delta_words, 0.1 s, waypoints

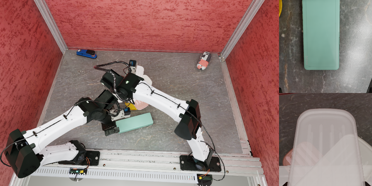R -26 691 469, 16 67 73, 98 0 -21, 76. L -113 806 299, 32 94 9, 27 0 -96, 94. Camera 916, 1 86 51, 100 -1 0

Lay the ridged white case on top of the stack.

R right 0 cw 1 close 14 L right 5 down 11 away 2 tipaway 1 tipright 4 open 1
